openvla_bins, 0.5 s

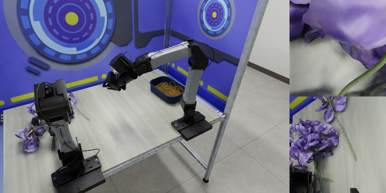R -191 -51 988, -73 27 62, 68 29 68, 29. L -465 183 999, -58 60 55, -20 -76 62, 22. Camera 765, 0 -82 -58

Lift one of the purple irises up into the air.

128 128 128 128 128 128 76 128 128 128 128 128 128 0
